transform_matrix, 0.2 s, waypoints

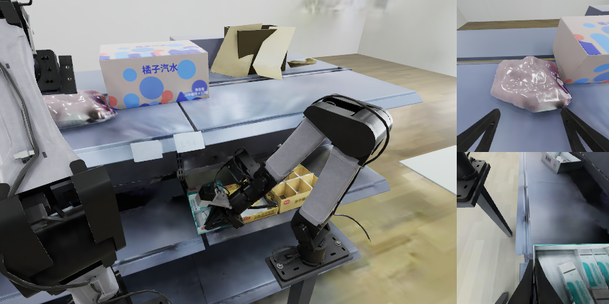R 178 -20 34, 10 77 -62, 99 -8 7, 3. L 271 268 433, 85 0 -52, -2 -100 -2, 92. Camera -312 118 583, 79 -32 -52, -37 -93 0
right matrix: -0.009 0.994 0.105 0.178 0.628 -0.076 0.774 -0.020 0.778 0.073 -0.624 0.034; gripper: 0.003
left matrix: 0.522 -0.020 0.853 0.271 -0.031 -1.000 -0.004 0.268 0.853 -0.024 -0.522 0.433; gripper: 0.092

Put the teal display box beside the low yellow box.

right matrix: -0.024 0.999 0.042 0.169 0.572 -0.021 0.820 -0.019 0.820 0.044 -0.571 0.033; gripper: 0.001
left matrix: 0.521 -0.020 0.853 0.271 -0.030 -1.000 -0.004 0.268 0.853 -0.024 -0.521 0.433
